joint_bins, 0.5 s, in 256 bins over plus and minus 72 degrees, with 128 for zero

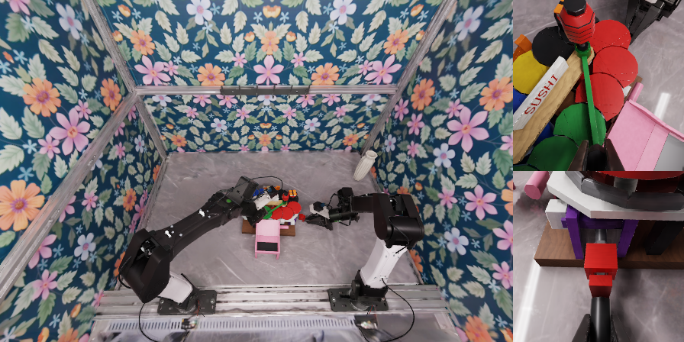R joints -4 108 51 -27 -58 -86, 303 -181 24, 7 84 -54, 100 -9 0, 16. L joints -39 84 62 -30 15 19, 276 27 156, 29 -57 -77, -90 -44 0, 14. Camera -119 62 883, 64 -1 -77, -1 -100 0

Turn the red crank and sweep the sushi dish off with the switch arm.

129 123 122 129 126 128 23 128 128 128 128 128 128 20
